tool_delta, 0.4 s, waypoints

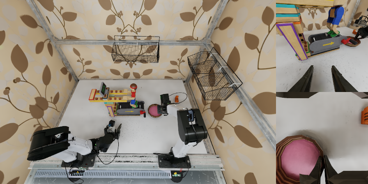R 203 835 479, 6 89 45, 100 -4 -4, 9. L -148 770 328, 31 28 91, 94 1 -33, 48. Camera 867, 0 78 63, 100 0 0

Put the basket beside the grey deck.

R516495499504506499491 L500500500500500500499
